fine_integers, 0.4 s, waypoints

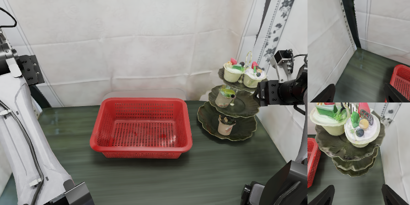R 253 -321 286, 72 2 -69, 3 -100 0, 76. L 209 381 387, 74 40 -54, 48 -88 0, 75. Camera -236 34 679, 76 -1 -65, -1 -100 0
25336,-32111,28635,-28783,-510,-12291,7585,20942,38063,38734,-24856,-6296,-13622,7549

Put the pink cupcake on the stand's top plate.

24800,-32051,28729,-28527,-62,-13059,7622,20932,38067,38708,-24865,-6314,-13592,7576
